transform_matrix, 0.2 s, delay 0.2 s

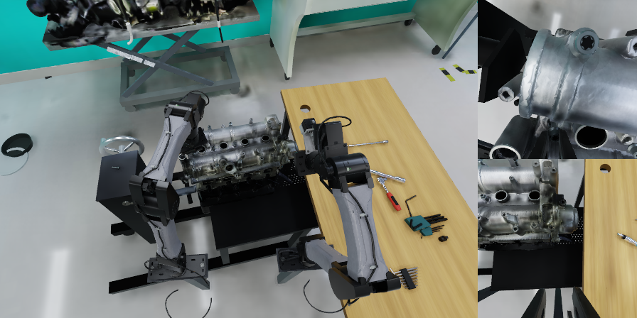R 230 -203 326, 59 7 -81, 12 -99 0, 27. L 362 156 209, 14 11 -98, 37 -93 -5, 12. Camera -148 4 981, 51 -2 -86, -7 -100 -2
right matrix: 0.800 0.122 0.588 0.230 0.098 -0.993 0.071 -0.203 0.592 0.001 -0.806 0.326; gripper: 0.027
left matrix: 0.916 0.375 0.141 0.362 0.361 -0.926 0.113 0.156 0.173 -0.053 -0.984 0.209; gripper: 0.012

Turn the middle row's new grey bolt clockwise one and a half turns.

right matrix: 0.799 0.121 0.588 0.230 0.098 -0.993 0.072 -0.203 0.593 0.001 -0.805 0.326
left matrix: 0.819 -0.557 0.139 0.364 -0.573 -0.810 0.126 0.157 0.042 -0.183 -0.982 0.207; gripper: 0.006
